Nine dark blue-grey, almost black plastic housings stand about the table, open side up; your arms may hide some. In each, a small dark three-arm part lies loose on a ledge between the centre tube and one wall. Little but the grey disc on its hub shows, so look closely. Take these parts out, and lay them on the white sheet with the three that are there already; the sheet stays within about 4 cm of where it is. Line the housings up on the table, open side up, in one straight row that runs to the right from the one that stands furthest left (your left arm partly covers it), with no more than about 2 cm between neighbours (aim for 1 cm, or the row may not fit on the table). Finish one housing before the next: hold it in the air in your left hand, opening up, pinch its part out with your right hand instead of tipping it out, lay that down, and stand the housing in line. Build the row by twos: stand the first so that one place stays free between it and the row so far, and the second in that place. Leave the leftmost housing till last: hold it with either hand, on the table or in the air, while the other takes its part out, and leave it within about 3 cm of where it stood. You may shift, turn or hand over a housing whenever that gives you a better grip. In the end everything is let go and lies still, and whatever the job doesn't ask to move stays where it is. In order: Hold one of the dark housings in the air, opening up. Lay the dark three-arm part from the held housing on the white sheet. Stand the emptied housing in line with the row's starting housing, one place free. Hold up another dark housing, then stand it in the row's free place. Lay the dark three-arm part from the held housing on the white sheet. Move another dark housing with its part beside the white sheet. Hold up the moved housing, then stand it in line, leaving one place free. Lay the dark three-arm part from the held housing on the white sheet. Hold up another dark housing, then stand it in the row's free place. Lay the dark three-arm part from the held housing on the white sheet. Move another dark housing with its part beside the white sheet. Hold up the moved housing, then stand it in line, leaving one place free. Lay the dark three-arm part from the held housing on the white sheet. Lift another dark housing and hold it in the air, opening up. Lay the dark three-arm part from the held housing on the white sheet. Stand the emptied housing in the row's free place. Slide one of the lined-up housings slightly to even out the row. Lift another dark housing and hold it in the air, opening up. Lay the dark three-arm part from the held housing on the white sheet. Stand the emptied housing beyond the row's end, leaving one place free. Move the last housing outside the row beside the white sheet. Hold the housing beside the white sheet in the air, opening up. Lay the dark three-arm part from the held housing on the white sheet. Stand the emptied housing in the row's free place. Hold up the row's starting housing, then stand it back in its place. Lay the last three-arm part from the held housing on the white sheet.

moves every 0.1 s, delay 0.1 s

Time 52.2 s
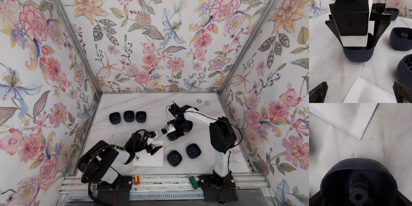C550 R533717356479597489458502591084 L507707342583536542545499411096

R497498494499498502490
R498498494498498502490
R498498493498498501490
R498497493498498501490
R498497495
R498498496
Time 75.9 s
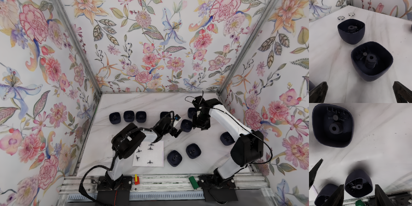C550 R579693357503600501597498476047 L547708369567544559566501425096

R560492544504498502500 L527496482508450494500
R549492538504498502500 L516506489505464497500
R528492525504497502500 L493505504503475499500
R511491515504497502500 L480496520503479499500
R500492507503497502500 L484489518504485498500
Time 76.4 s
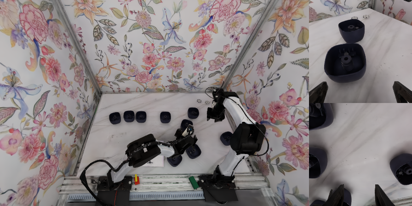C550 R599694370503600502596498472047 L559711359545540580587502450096

R498491505503498502500 L491489512504489498500
R498491505503499502500 L495489508503492498500
R498491505503499502500 L496490507503493498500
R497491505503499502500 L497492506502494499500
R497491505503500502500 L497495503502496500500
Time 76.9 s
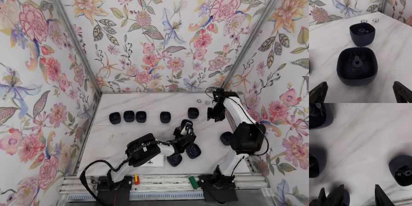C550 R599694370503600503597498474047 L557708362540537584590502457096

R497493504 L498498501
R498496501
R498498500
R498499499 L501502498
L501502498
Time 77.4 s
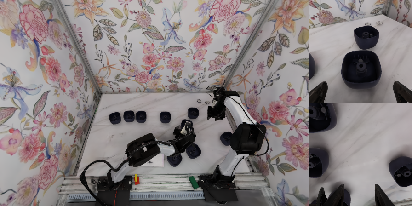C550 R599692371502600505597499474047 L556707363537536586591502460096

L501502499
L501502499
L501502499
hold
hold
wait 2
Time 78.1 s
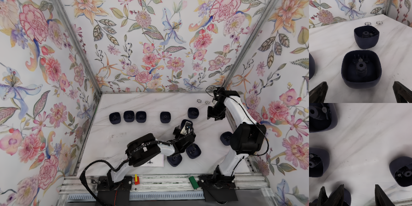C550 R599692371501600505597500474047 L556708363537536586591503460096

hold
L503502500499498500500
L505503501499496500500
L507508508500496500500
L508512514500497499500
L507517520
L508519523
L505512523
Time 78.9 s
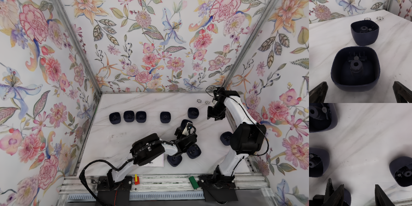C550 R599692371501600505597500474047 L560715366535538586592503461096

L504507519
L504498512
L506491507502500497500
L505490505502500497500
L503491505502500498500
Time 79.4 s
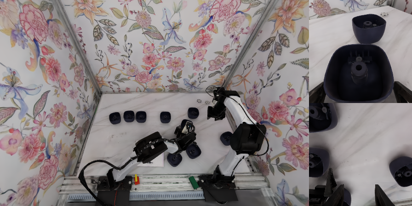C550 R599692371501600505597500474047 L560719370534538586593503462096

L502494504
L501494504
L501494504
L501496503
L500497503501500499492
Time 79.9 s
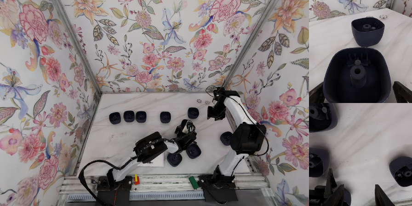C550 R599692371501600505597500474047 L561718371534537587593503462096

L500498501500500499492
L500500500500500500484
L500500499500500500484
L500501499499500500486
R500500499 L500501499499500500488
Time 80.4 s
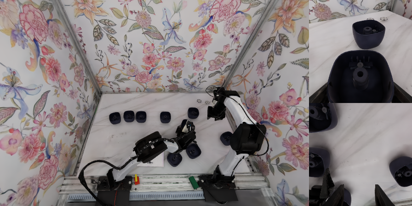C550 R599692371501600505597500474047 L561717371534536587593503463082

R496495498499503500500 L500498498499500501492
R492490497499507500500 L500494498499501501492
R470488494499515500500 L499477496499504501492
R449486494499521500500 L498459493499507500490
R425490491499527500500 L482445483500518499490
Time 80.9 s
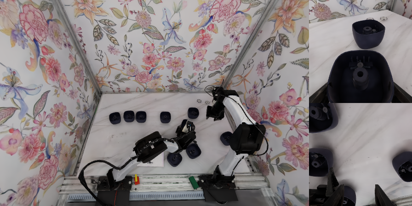C550 R591690370501600503593500464047 L561716371536538585592504460082

R416492488499532500500 L466435474502527496490
R413497487498536500500 L446447468503533496490
R415501489497538499500 L440460466504537494490
R421509492496535499500 L451476470504532495490
R428514493496532499500 L465484474503526496490
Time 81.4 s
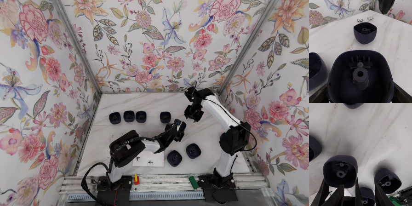C550 R553686366500600504578503438047 L536704362559542569575502434082

R451518494496523498500 L488482482504517495490
R471518495497515498500 L499482487504511495490
R489514497497509497500 L504481492504506495490
R497510501498506498500 L502483495504504496490
R500509502498503498500 L501484497504502496490
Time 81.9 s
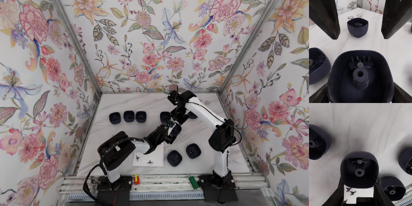C550 R539690363501600502566501425047 L533704358568541561566501425082

R500509502498502498500 L500484497504502496490
R500509502498501497500 L500484498503501496490
R500510501498501497500 L500486498503501496490
R500508502 L500490499502501497490
R501504502 L500497499
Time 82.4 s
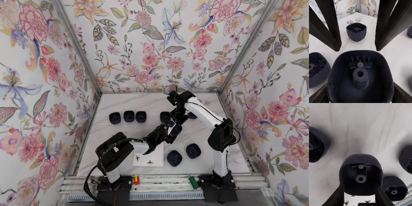C550 R539692364502600500564499423047 L533699358570537561565501424082

R501500502
R501498502 L499502500
R501498502 L499502501
L499502501
hold
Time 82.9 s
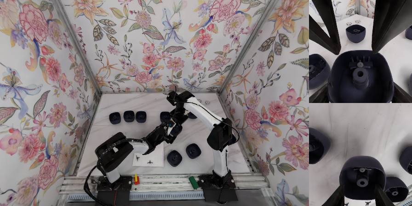C550 R539692364503600501564499423046 L533699358571537560565500424082

hold
hold
R497502499500500502500
R494504498502500503500
R493511496502500504500
R494518494502500504500
